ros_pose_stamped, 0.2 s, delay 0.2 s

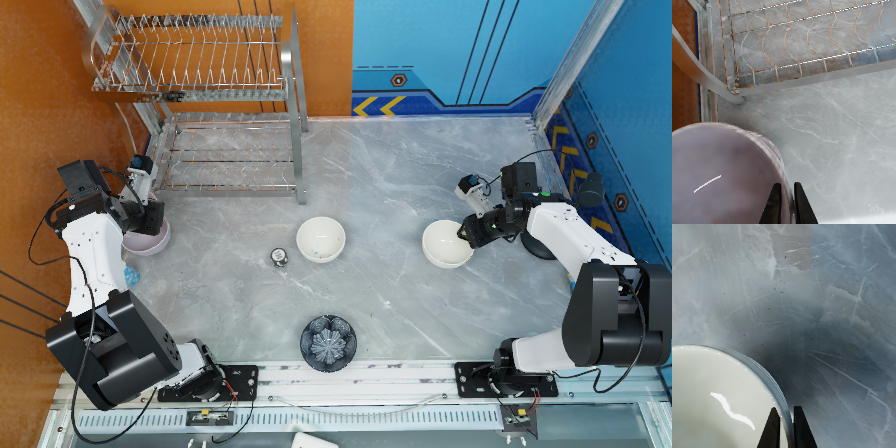R 307 -255 79, 32 32 -89, 47 -87 -15, 9. L 322 425 166, 61 -3 -79, -18 -98 -10, 8. Camera -134 35 862, 51 0 -86, -1 -100 -1
right_pose: {position: {x: 0.3074, y: -0.2553, z: 0.0793}, orientation: {x: -0.947, y: -0.220, z: -0.201, w: 0.124}}
right_gripper: {position: 0.0091}
left_pose: {position: {x: 0.3218, y: 0.4246, z: 0.1656}, orientation: {x: -0.941, y: 0.102, z: -0.323, w: 0.019}}
left_gripper: {position: 0.0083}

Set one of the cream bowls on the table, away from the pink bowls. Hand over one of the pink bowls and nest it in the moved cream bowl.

right_pose: {position: {x: 0.3121, y: -0.2521, z: 0.0872}, orientation: {x: -0.939, y: -0.228, z: -0.221, w: 0.134}}
right_gripper: {position: 0.0000}
left_pose: {position: {x: 0.3265, y: 0.4267, z: 0.1775}, orientation: {x: -0.935, y: 0.106, z: -0.338, w: 0.033}}
left_gripper: {position: 0.0000}
